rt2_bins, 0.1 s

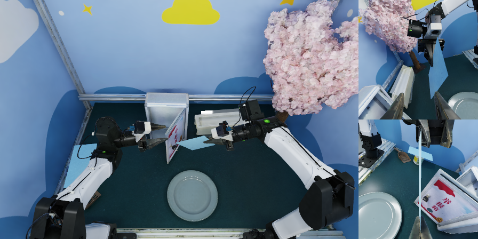R 291 -61 276, -1 92 -40, 93 16 34, 1. L 296 102 320, 19 -98 1, -92 -18 -35, 42. Camera -125 56 895, 64 -2 -76, -1 -100 1

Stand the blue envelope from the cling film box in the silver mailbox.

0 128 128 128 128 128 128 255 117 123 123 128 128 126 140
